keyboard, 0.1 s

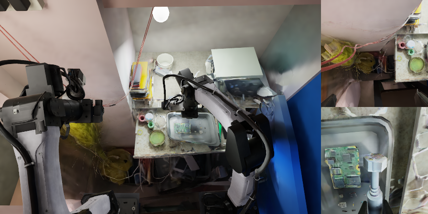R 106 739 366, -3 99 10, 4 -9 99, 16. L -240 511 265, 3 88 47, 100 -2 -2, 92. Camera 784, -1 88 48, 100 2 0

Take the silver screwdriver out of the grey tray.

R> a1 w24 i1 x15
